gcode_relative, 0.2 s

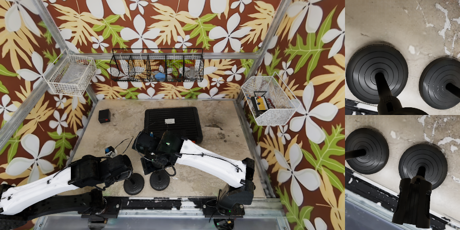R 121 12 259, 11 25 -96, 39 -90 -19, 74. L 115 163 187, 33 -13 -93, 37 -90 25, 71. Camera -101 -70 889, 62 2 -79, 1 -100 -2

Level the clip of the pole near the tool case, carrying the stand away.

T1 G91 G1 X-1.6 Y1.7 Z-0.2 A-0.3 B0.2 C0.5 S74.2
T2 G91 G1 X0.0 Y0.0 Z0.0 A0.0 B0.0 C0.0 S71.7
